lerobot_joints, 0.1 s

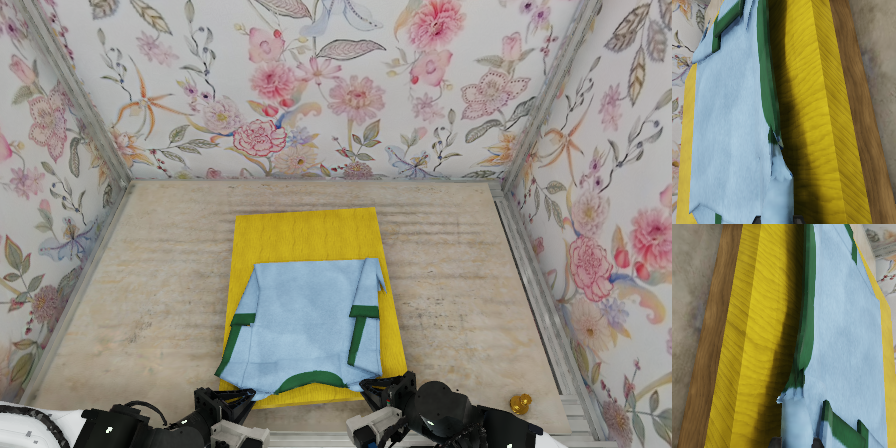R joints 68 7 12 -32 11 -62, 110 -122 115, 51 74 -45, 55 12 82, 12. L joints -96 32 15 -22 -44 38, 91 92 116, 62 -64 -45, -56 3 -83, 12. Camera -133 -64 877, 64 0 -77, 0 -100 0
{"right_j1.pos": 67.6, "right_j2.pos": 6.9, "right_j3.pos": 11.5, "right_j4.pos": -31.9, "right_j5.pos": 10.7, "right_j6.pos": -61.8, "right_grip.pos": 13, "left_j1.pos": -96.5, "left_j2.pos": 31.8, "left_j3.pos": 15.2, "left_j4.pos": -22.2, "left_j5.pos": -43.8, "left_j6.pos": 38.1, "left_grip.pos": 13}

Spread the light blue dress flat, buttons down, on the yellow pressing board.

{"right_j1.pos": 67.8, "right_j2.pos": 7.6, "right_j3.pos": 11.8, "right_j4.pos": -31.9, "right_j5.pos": 10.9, "right_j6.pos": -61.8, "right_grip.pos": 30, "left_j1.pos": -96.5, "left_j2.pos": 31.8, "left_j3.pos": 15.2, "left_j4.pos": -22.2, "left_j5.pos": -43.8, "left_j6.pos": 38.2, "left_grip.pos": 30}
